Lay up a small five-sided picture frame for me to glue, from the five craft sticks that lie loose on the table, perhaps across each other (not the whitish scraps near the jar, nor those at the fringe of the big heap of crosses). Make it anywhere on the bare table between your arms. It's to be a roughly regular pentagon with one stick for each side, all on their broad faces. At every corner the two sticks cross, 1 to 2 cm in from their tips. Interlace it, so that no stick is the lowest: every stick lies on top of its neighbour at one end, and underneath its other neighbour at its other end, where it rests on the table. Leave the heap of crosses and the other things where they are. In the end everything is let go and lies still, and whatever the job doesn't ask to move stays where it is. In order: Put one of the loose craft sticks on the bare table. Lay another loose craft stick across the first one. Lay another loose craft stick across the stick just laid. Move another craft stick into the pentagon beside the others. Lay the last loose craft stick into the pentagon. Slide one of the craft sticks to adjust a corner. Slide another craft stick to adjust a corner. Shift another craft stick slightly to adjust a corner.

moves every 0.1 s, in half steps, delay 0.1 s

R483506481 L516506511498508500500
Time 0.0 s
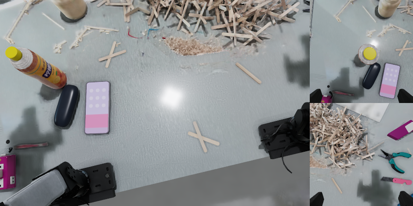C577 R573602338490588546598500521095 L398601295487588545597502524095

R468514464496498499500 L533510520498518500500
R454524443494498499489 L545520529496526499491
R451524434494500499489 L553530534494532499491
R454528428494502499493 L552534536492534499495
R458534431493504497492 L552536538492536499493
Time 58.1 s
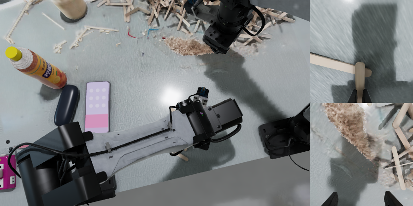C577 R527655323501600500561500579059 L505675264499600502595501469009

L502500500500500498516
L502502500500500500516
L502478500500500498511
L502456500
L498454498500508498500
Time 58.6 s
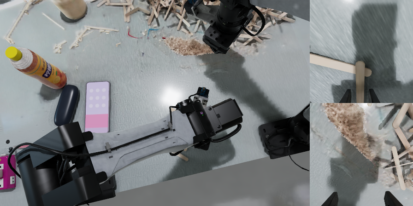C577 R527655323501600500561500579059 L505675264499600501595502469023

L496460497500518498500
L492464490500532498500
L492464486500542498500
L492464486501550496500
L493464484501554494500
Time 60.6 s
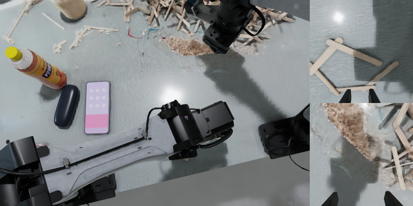C577 R527655323501600500561500579059 L497665260497600501511501401024

L486488475497560495500
L484490475497560495500
L486490475497560495500
L488492475497560495500
L490492476497560495500
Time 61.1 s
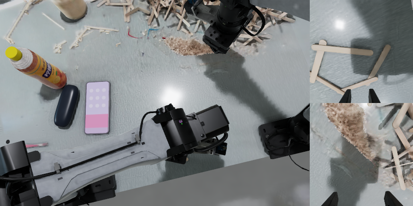C577 R527655323501600500561500579059 L495664258497600501477500403024

L490494476499554496500
L492492478499546496500
L495492481499532496500
L499492486499520496500
L498492487499512496500
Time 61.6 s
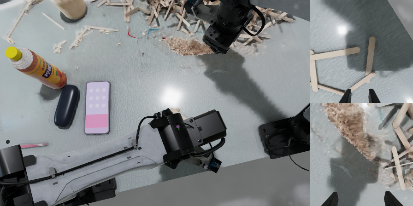C577 R527655323501600500561500579059 L493665256496600501452499412024

L498492487499508496500
L498492487499504496500
L498492487499504496500
L500494490
L501496492
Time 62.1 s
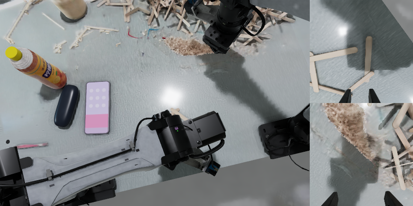C577 R527655323501600500561500579059 L493664255497600501449499414024

L501500496
L501502496
hold
L502500498
L504498499
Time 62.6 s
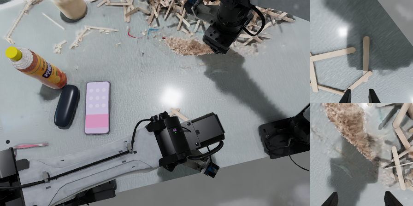C577 R527655323501600500561500579059 L492664255498600501448499414024

hold
hold
hold
L505520493
L507538485
L506552481
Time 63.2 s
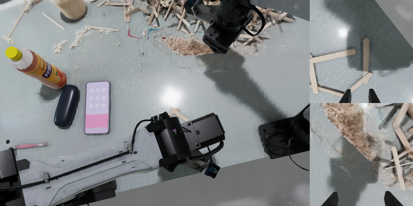C577 R527655323501600500561500579059 L493664254499600500448500415024

L505552483
L508548489
L507546495500494502500
L504542499500494502500
L500538500499494504500
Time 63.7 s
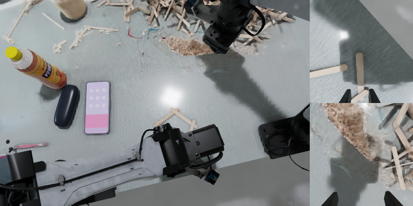C577 R527655323501600500561500579059 L494671251500600501446501416024

L498536500499494504500
L496536499499494504500
L496536499499496506500
L496532499499496506500
L496526499499496506500
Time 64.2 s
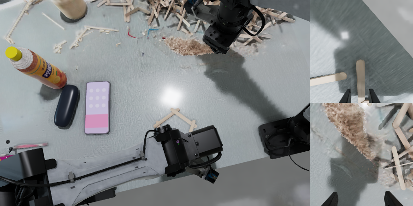C577 R527655323501600500561500579059 L494675251501600501447501415024

L494520499499496506500
L492518499499496506500
L492518499499496506500
L492516499499496506500
L494510499
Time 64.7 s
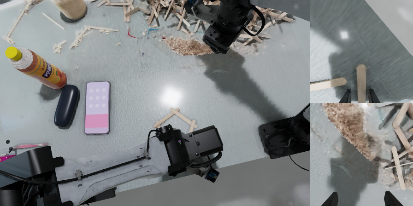C577 R527655323501600500561500579059 L495676251500600501448501415024

L494508499
L494508499
L498504500499500504490
L500500500499500504490
L498500500499500504487
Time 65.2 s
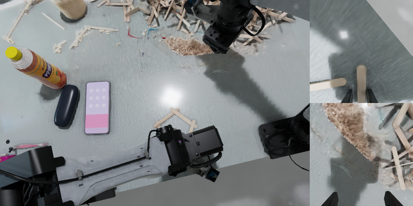C577 R527655323501600500561500579059 L495677251500600501449501414017

L498498500499500504493
L498496500
L498492500
L498490502496500499500
L497488504494500497500
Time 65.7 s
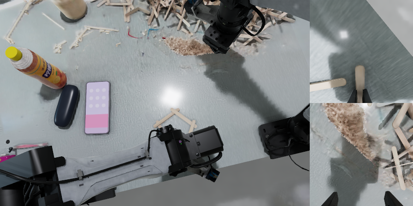C577 R527655323500600500561500579059 L495677251500600501449501414009

L499488504493500493500
L500488502492502488500
L499490504494502491500
L499490504496502491500
L502492502
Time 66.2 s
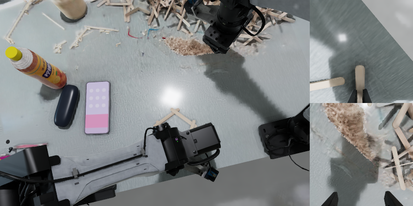C577 R527655323500600500561500579059 L494676250503600497449499414009

L500492502
L499492504
L502492502
L502492502
L501494504
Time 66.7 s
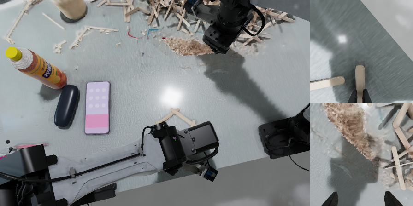C577 R527655323500600500561500579059 L494676250504600496449499414009

L502494502
L502496502
L502496502
hold
hold
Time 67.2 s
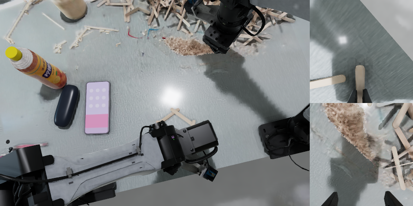C577 R527655323500600500561500579059 L494675251505600496448499415009

hold
L502500502502492502500
L503500505502484502500
L505500507502470502500
L506500511502458502500
L508500514502448502500
L509500518504442503500
L510500522504442503500
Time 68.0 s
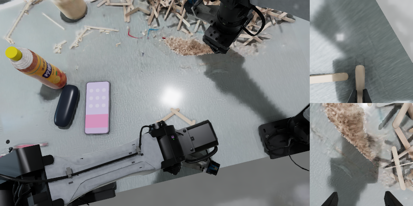C577 R527655323500600500561500579059 L495675251505600496464498407009

L510500524506442503500
L510500524506448503500
L508502522505454505500
L507504518503468505500
L507506516503478505500
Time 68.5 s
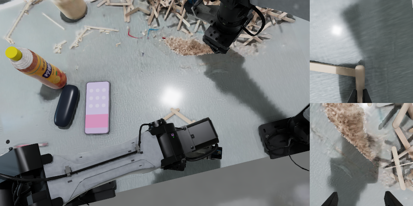C577 R527655323500600500561500579059 L495675253506600498491498400009

L504508513503486505500
L502510511503492505500
L502508511503494505500
L502508511503494505500
L502506509503494505500
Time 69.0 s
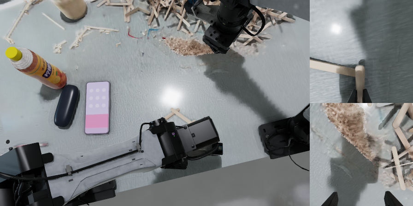C577 R527655323500600500561500579059 L496675253506600498497498400009

L503504507
hold
hold
hold
hold
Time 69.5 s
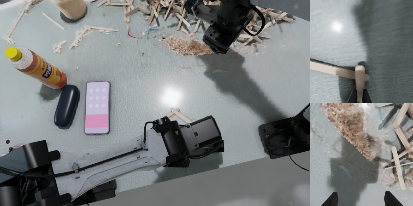C577 R527655323500600500561500579059 L496675254504600499499500400009

hold
L499500504
L498498510
L498498512
L498500510
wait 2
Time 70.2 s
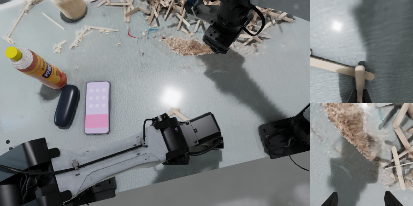C577 R527655323500600500561500579059 L496675256504600500501499400009

L500500500500506500500
L500500500500506500500
hold
hold
L500502500500502500516
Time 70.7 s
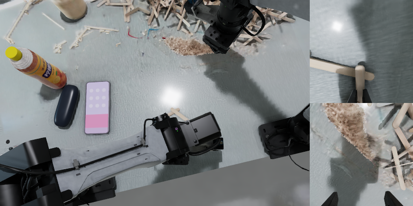C577 R527655323500600500561500579059 L496676256504600499499499400009

L500504500500500500516
L500480500500500500511
L500458500
L495436505500500500509
L488424510500500500508
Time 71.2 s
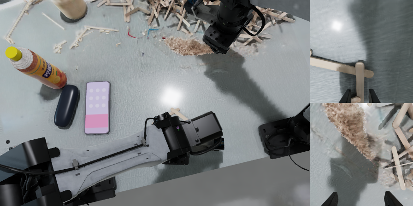C577 R527655323500600500561500579059 L496674256503600499498499400026

L470400521502500502524
L456384526501500504519
L443396530501500506530
L436416527500502510520
L447454510498504512511
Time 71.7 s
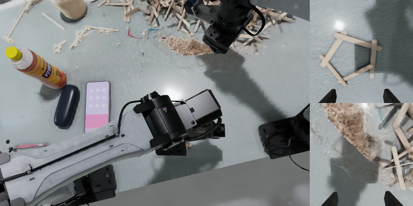C577 R527655323500600500561500579059 L493656263503600500500500400065

L464478497498504510500
L481488492
L489488494
L495488495
L497488495
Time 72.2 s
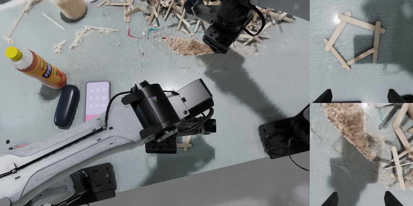C577 R527655323500600500561500579059 L488653264497600499499499400070

L499490496
L500490498
L500496498
hold
hold
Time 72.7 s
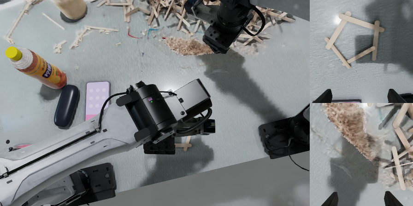C577 R527655323500600500561500579059 L487651264499600500499500400070

hold
L498502502500508500500
L497504504500518500500
L497506506500532500491
L497510506500544500491
L497516507500552500488
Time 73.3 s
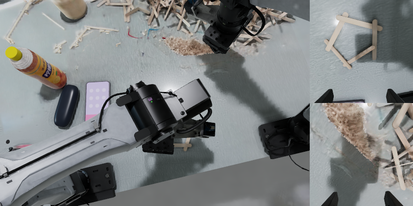C577 R527655323500600500561500579059 L487651264499600500493500400067

L494520509500556500493
L494526509500558502490
L494528509500560502493
L496532509500562500490
L496536509498562502493
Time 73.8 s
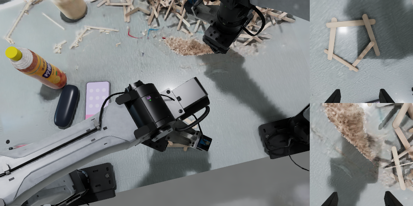C577 R527655323500600500561500579059 L486653265499600501458500409048

L496540509498560502490
L499540508498560502494
L497536504497544504500
L497536504497540504493
L497536504497536504493
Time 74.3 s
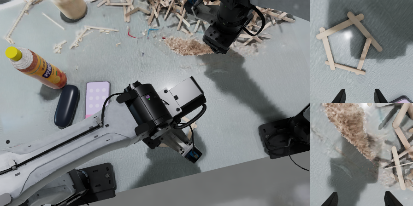C577 R527655323500600500561500579059 L486657267500600501431501427036

L495540505497536504500
L493536503497528506500
L493536503497528506500
L495536503497530506500
L494534501495524505500
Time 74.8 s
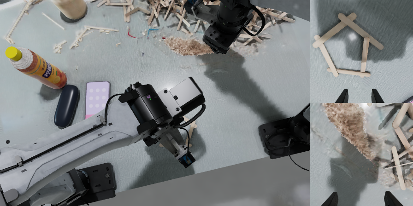C577 R527655323500600500561500579059 L486660268501600502419502441030

L494530501495516505500
L492524499495508505500
L493522497495504505500
L493522495495502505500
L493522495495502505500
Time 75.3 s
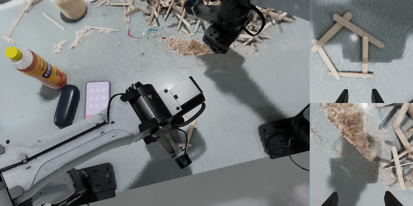C577 R527655323500600500561500579059 L486661268501600502415502448030

L493518497495502503500
L496510497
hold
hold
hold
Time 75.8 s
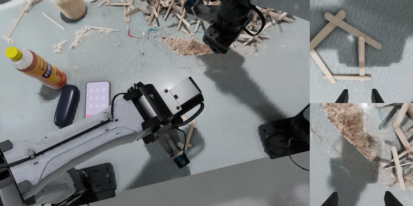C577 R527655323500600500561500579059 L485663268499600501414500449030

hold
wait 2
L504522489
L507538483500498500500
L508550481
L515544483
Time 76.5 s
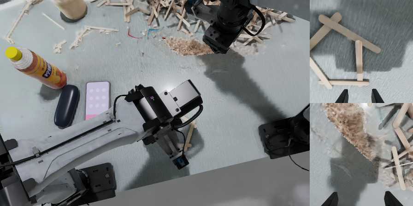C577 R527655323500600500561500579059 L484667267498600499414498449030

L518530489503494496500
L517524497503494496500
L512520500503494496500
L508520500
L506518499
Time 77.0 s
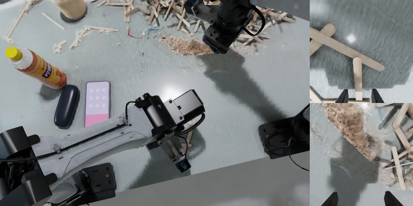C577 R527655323500600500561500579059 L485673265498600499415498448030

L508518500
L508518500
L506516499
L504510499
L504506499
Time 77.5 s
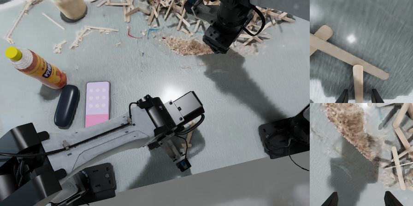C577 R527655323500600500561500579059 L486676265499600500415499448030

L505506497
L504506499
L504506499
L504506499
L505506497
L504506499
L501502504500498498494
L500496510500498498494
L499498508500498500494
L497500506
L499500504500500500490
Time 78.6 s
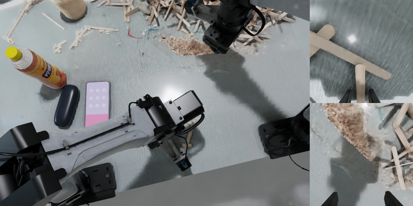C577 R527655323500600500561500579059 L486676265499600500415499448023

L499500504500500500491
L500500502500500500489
L500500502500500500493
L500496502
L500492502
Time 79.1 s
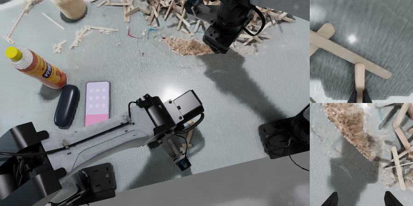C577 R527655323500600500561500579059 L486677266499600500415499448009

L500492502
L500492502
L500492502
L500492500
L502492500
L504492503
L506492503
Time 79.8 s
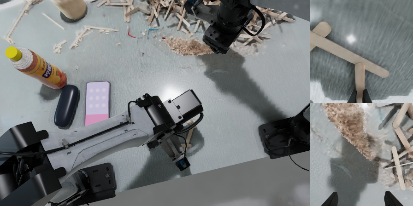C577 R527655323500600500561500579059 L485676265498600499415498448009

L506492503
L506494503
L504496503
L504496501
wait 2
L500498498502504500500
L498498498500510500500
L498498491500516500500
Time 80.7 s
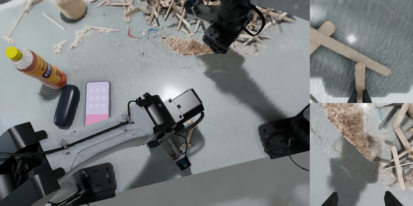C577 R527655323500600500561500579059 L486676266499600499415499448009

L496500487500520500500
L496502487500516500500
L493504484498518502500
L487508483497522504500
L485510481497524504500
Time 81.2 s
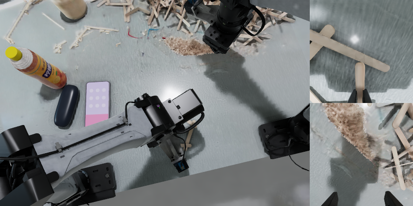C577 R527655323500600500561500579059 L486674266501600501411501455009

L484510479497526504500
L483510481495524503500
L485512483495522503500
L486512485495516503500
L486514485497510504500
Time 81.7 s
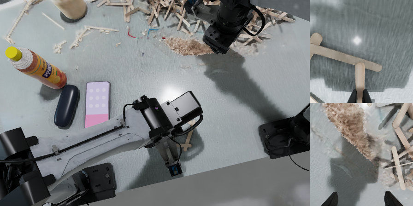C577 R527655323500600500561500579059 L485674265501600500406501467009

L488512488497506504500
L490512488
L492510490
L492510490
L494508491
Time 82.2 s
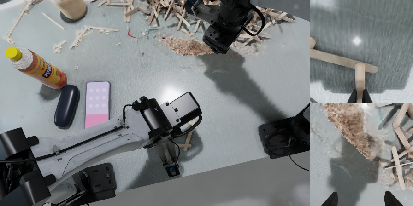C577 R527655323500600500561500579059 L485675264500600499405500469009

L497506493
L500504498
hold
hold
hold
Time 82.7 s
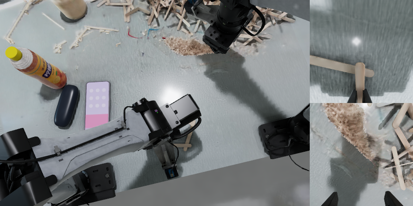C577 R527655323500600500561500579059 L484676263499600499405499470009

L493502503
L490500508
L488500510
L492498509
L493500507
L495498505
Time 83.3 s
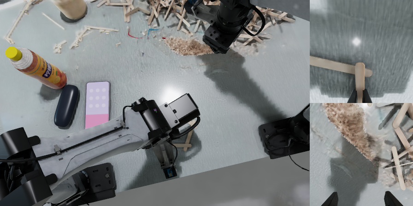C577 R527655323500600500561500579059 L483676263499600499404499471009

L495498503
L497498506
L497498506
L497498504
hold
hold
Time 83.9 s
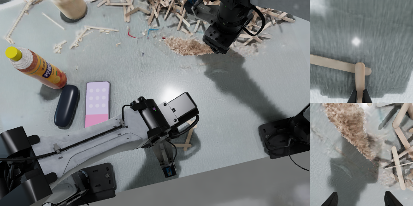C577 R527655323500600500561500579059 L483676264499600499404499471009

hold
hold
L498502500500500500516
L498504500500500500516
L500480500500500500511
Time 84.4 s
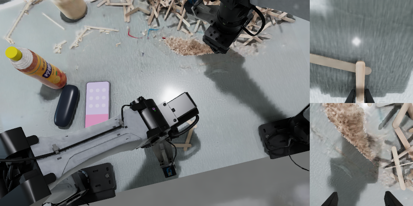C577 R527655323500600500561500579059 L483676264499600499404499471018

L502456502
L506436509500500500509
L513424519500500498508
L516406532500502500524
L515394539499502504520
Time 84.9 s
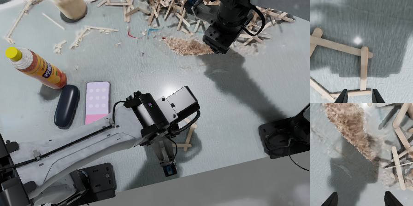C577 R527655323500600500561500579059 L484669265501600500404501470032

L516404546499502506530
L512426545499502508519
L496472522495504513510
L487502504493504515500
L487512495493504513500
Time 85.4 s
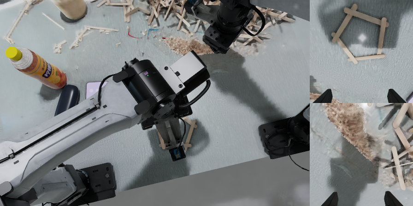C577 R527655323500600500561500579059 L489650275504600502405505470070

L492508499496502509500
L497508504499502508500
L499508504499500506500
L501506506
L503502507
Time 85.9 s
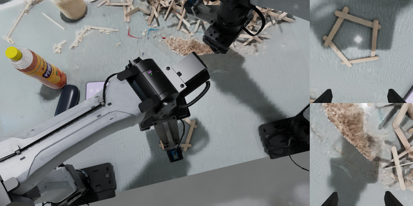C577 R527655323500600500561500579059 L488652274500600499404500471070

L503498507
L501498504
hold
hold
hold
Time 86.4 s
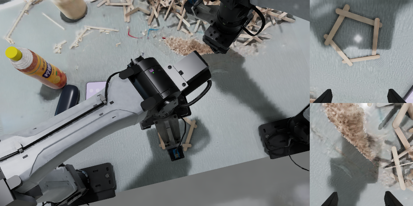C577 R527655323500600500561500579059 L488651275500600500404500471070

L487498506500492500500
L475494512500484500500
L453490524500470500500
L436486529500458500500
L423486530500452500500
L420486528500450500500
